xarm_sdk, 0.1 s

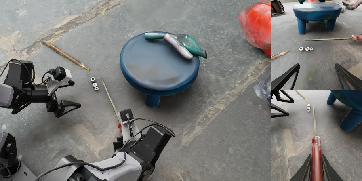R 290 -40 43, 38 66 -65, 86 -51 -2, 26. L 289 198 48, 78 -43 -46, -48 -88 0, 92. Camera 13 -320 856, 43 38 -82, 66 -75 0
right.set_servo_cartesian([290.3, -39.7, 42.9, -178.3, -49.1, 57.9])
right.set_gripper_position(241)
left.set_servo_cartesian([288.6, 198.5, 47.6, 179.6, -62.5, -28.3])
left.set_gripper_position(850)

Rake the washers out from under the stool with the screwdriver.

right.set_servo_cartesian([275.0, -62.8, 61.4, -176.7, -53.1, 60.8])
right.set_gripper_position(0)
left.set_servo_cartesian([288.6, 198.5, 47.6, 179.7, -62.5, -28.4])
